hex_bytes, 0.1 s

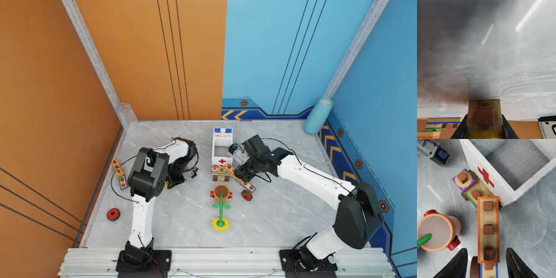R 128 730 442, -35 87 35, 68 -2 73, 45. L -196 846 443, -47 86 -21, 39 -1 -92, 31. Camera 871, -1 76 65, 100 1 0

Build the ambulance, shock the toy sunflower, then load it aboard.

80080080080080080083B7CE7C87D586681B70EFFF
